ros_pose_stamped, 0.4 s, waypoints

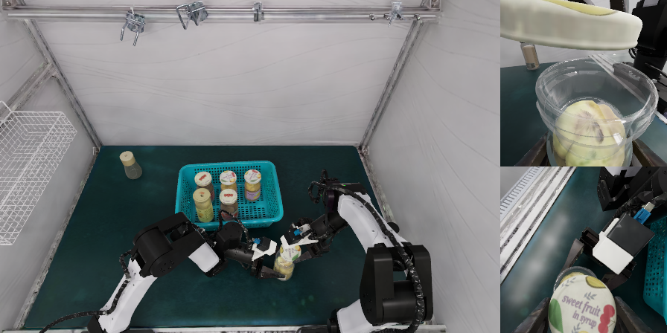R 202 -176 154, -19 67 -72, 92 37 10, 58. L 195 -161 64, -28 -96 -9, -96 28 1, 61. Camera -127 -50 895, 65 -2 -76, -1 -100 1
right_pose: {position: {x: 0.2017, y: -0.1765, z: 0.1536}, orientation: {x: -0.504, y: -0.779, z: -0.245, w: 0.281}}
right_gripper: {position: 0.0582}
left_pose: {position: {x: 0.1951, y: -0.1609, z: 0.0639}, orientation: {x: 0.445, y: -0.589, z: 0.402, w: 0.542}}
left_gripper: {position: 0.0612}

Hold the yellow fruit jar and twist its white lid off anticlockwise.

right_pose: {position: {x: 0.1806, y: -0.1844, z: 0.1730}, orientation: {x: -0.567, y: -0.717, z: -0.251, w: 0.318}}
right_gripper: {position: 0.0383}
left_pose: {position: {x: 0.1889, y: -0.1597, z: 0.0529}, orientation: {x: 0.443, y: -0.594, z: 0.391, w: 0.546}}
left_gripper: {position: 0.0919}
